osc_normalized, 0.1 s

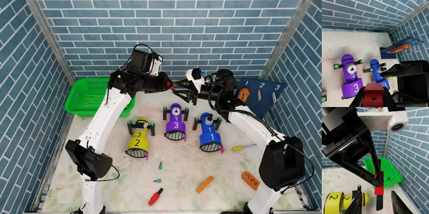R 433 -24 338, 29 96 -6, 95 -28 12, 43. L 441 13 350, 50 -64 -58, -31 -77 56, 23. Camera -106 45 886, 63 0 -78, -1 -100 0

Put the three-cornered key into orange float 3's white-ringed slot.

[0.003, 0.011, -0.002, 0.000, 0.006, 0.003, 0.08, 0.000, 0.000, 0.000, 0.000, 0.000, 0.000, 1.00]
